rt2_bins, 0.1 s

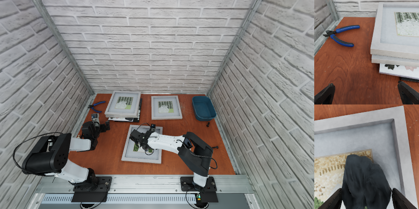R 240 -20 46, 42 -8 -90, -24 -97 -3, 74. L 379 357 64, 88 14 -45, 14 -99 -3, 93. Camera -45 -57 802, 63 -1 -78, 0 -100 1

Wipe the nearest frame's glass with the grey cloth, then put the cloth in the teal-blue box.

0 127 119 128 129 128 128 72 128 128 128 128 128 128 2
